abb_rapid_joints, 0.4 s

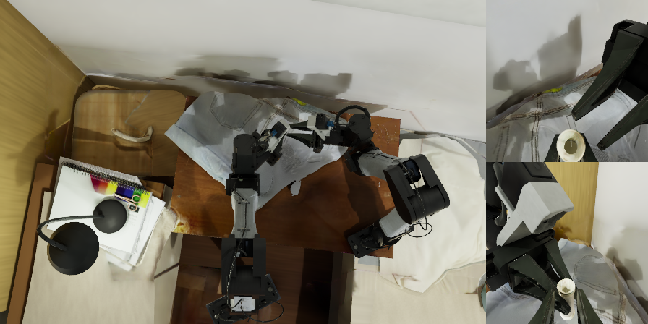R joints -3 104 32 63 -60 -5, 382 -103 149, 54 84 -7, 84 -55 -4, 23. L joints -26 111 61 18 39 21, 394 -81 120, 31 -86 -40, -94 -35 1, 18. Camera 208 132 1248, 14 -7 -99, -43 -90 0
T_ROB_R: MoveAbsJ [-2.8,103.6,32.5,62.9,-59.5,-5.1], vmax, fine, tool0;
T_ROB_R: g_MoveTo 23.0;
T_ROB_L: MoveAbsJ [-26.3,110.7,60.8,18.1,39.2,20.8], vmax, fine, tool0;
T_ROB_L: g_MoveTo 18.4;

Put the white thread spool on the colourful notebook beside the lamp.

T_ROB_R: MoveAbsJ [-10.3,91.7,29.4,43.5,-61.3,-8.2], vmax, fine, tool0;
T_ROB_R: g_MoveTo 23.7;
T_ROB_L: MoveAbsJ [-25.3,108.6,57.4,21.0,37.9,19.6], vmax, fine, tool0;
T_ROB_L: g_MoveTo 5.9;
